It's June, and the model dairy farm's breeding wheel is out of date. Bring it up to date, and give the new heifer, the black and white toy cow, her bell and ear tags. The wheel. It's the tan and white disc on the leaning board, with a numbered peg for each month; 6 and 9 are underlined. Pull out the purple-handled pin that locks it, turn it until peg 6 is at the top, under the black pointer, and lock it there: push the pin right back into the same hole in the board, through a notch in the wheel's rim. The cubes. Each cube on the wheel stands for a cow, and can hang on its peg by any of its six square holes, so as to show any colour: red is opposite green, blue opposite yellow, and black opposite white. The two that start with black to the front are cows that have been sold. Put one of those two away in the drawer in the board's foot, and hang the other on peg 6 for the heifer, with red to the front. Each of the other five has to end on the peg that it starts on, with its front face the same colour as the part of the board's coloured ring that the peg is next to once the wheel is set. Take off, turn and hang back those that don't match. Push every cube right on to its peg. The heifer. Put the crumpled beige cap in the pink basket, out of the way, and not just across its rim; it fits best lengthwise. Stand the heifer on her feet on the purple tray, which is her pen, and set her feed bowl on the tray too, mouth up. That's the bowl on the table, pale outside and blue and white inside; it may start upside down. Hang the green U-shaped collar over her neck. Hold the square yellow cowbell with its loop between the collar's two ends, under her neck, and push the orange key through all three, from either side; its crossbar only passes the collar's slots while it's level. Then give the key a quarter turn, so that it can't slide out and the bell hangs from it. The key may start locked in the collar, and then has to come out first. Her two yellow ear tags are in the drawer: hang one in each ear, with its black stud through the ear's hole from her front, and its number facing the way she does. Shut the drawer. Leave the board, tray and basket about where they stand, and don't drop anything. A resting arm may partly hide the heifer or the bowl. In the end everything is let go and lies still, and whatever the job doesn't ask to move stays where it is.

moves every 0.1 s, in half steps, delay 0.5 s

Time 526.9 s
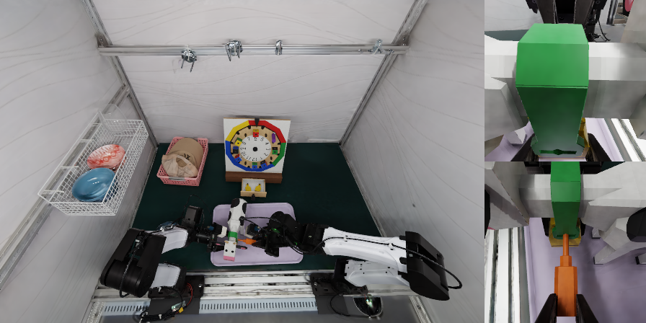C550 R513689310429569511513498599019 L495696313596526488488500401038

R494498499
R496500498
hold
hold
hold
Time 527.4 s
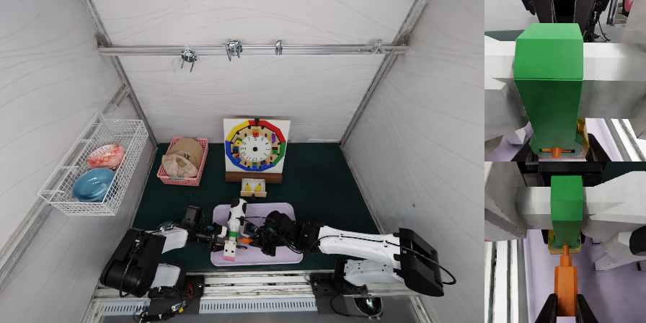C550 R511689311429570511513498599019 L495695313596526488488500401038

hold
R496498500
R491498501
R489498502
R488500500
R494500501
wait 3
